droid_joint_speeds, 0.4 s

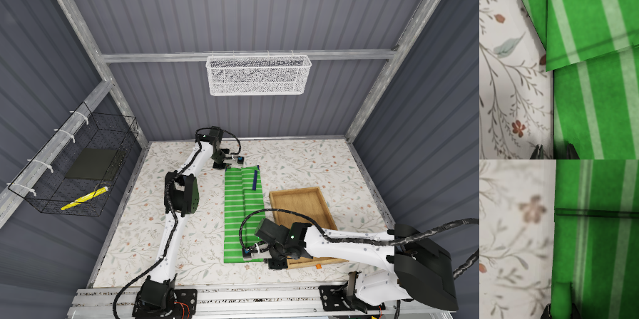R joints 62 89 46 -33 -8 -31, 120 -34 21, -1 29 -96, 100 6 1, 12. L joints -15 154 143 -62 19 89, 547 104 25, 20 -40 -90, -93 22 -30, 18. Camera -54 60 794, 64 -1 -77, -2 -100 -1

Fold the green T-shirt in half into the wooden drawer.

[0.00, 0.00, 0.00, 0.00, 0.00, 0.00, 1.00, 0.00, 0.02, 0.04, -0.02, 0.01, 0.00, 1.00]
